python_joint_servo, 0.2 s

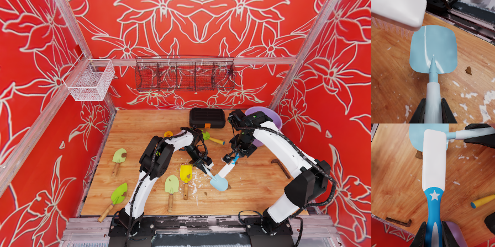R joints 25 95 94 -89 2 -104, 261 -186 203, 1 -3 -100, 77 64 -1, 21. L joints -38 134 101 -68 52 110, 246 -46 63, -56 -56 -61, -65 75 -9, 20. Camera -129 63 894, 64 0 -77, -1 -100 0
right.servo_j([0.437, 1.662, 1.633, -1.557, 0.032, -1.818])
right.gripper.move(0.021)
left.servo_j([-0.657, 2.342, 1.761, -1.183, 0.902, 1.916])
left.gripper.move(0.020)

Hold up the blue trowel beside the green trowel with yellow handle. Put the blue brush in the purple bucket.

right.servo_j([0.416, 1.663, 1.651, -1.563, 0.031, -1.825])
right.gripper.move(0.000)
left.servo_j([-0.661, 2.339, 1.749, -1.152, 0.899, 1.881])
left.gripper.move(0.000)
